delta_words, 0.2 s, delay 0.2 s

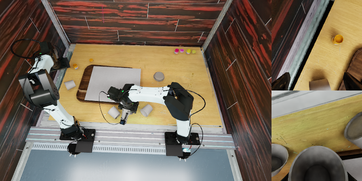R -30 818 351, 4 98 17, -96 -1 27, 60. L -489 748 613, -21 86 47, 93 2 38, 87. Camera 886, 1 86 50, 100 -1 0

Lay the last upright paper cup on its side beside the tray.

R right 6 up 3 near 8 tipnear 1 ccw 1 tipright 1 close 2 L right 1 up 14 away 10 tipaway 3 cw 1 open 1
